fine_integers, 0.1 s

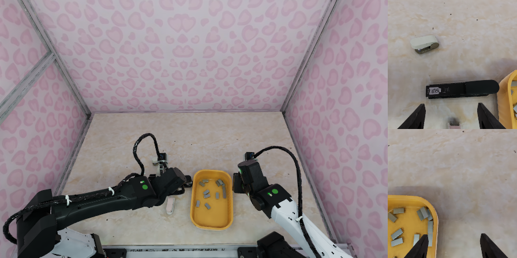R 252 -240 129, 65 2 -76, -5 -100 -7, 57. L 260 60 130, 70 -4 -71, -1 -100 4, 58. Camera -128 -51 883, 65 0 -76, -1 -100 -1
25182,-23951,12910,-29004,1020,-10772,5732,25951,6020,13010,28636,78,11775,5781

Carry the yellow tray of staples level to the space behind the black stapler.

23371,-23324,12782,-29276,1490,-9875,5440,24580,2968,12519,28952,-88,10776,5446
